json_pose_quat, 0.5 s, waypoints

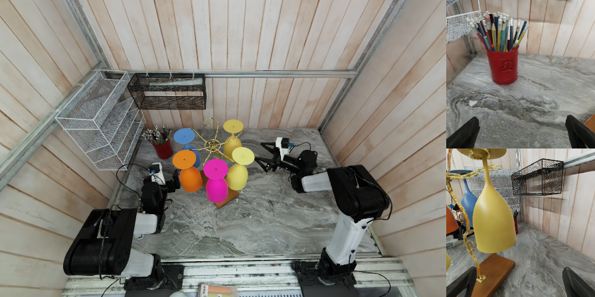R 424 -108 197, 45 89 9, 89 -44 -8, 93. L 373 313 117, 97 5 -23, 7 -100 6, 93. Camera -51 62 801, 63 -1 -77, -2 -100 0
{"right": {"position": [0.424, -0.108, 0.197], "rotation": [0.413, -0.588, -0.328, -0.614], "gripper": 0.093}, "left": {"position": [0.373, 0.313, 0.117], "rotation": [0.001, 0.784, 0.045, 0.620], "gripper": 0.093}}

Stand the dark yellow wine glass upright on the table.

{"right": {"position": [0.425, -0.075, 0.202], "rotation": [0.477, -0.536, -0.411, -0.562]}}
